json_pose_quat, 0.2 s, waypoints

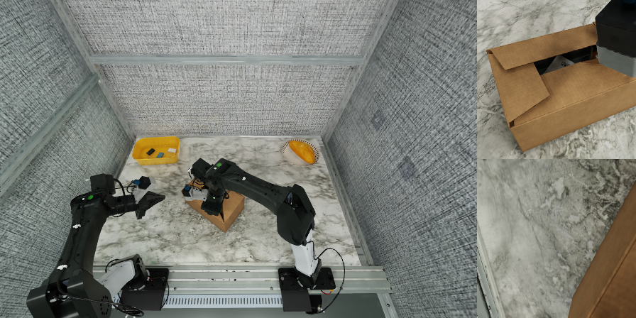R 202 53 151, -15 27 -95, 96 -21 -20, 0. L 229 225 214, 44 -77 -47, -87 -50 0, 0. Camera -125 -52 873, 63 -1 -78, 0 -100 0
{"right": {"position": [0.202, 0.053, 0.151], "rotation": [0.152, -0.777, -0.611, -0.025], "gripper": 0.000}, "left": {"position": [0.229, 0.225, 0.214], "rotation": [0.258, 0.741, -0.429, 0.447], "gripper": 0.000}}

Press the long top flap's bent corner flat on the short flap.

{"right": {"position": [0.213, 0.018, 0.146], "rotation": [0.162, -0.771, -0.615, -0.010]}, "left": {"rotation": [0.258, 0.741, -0.429, 0.448]}}
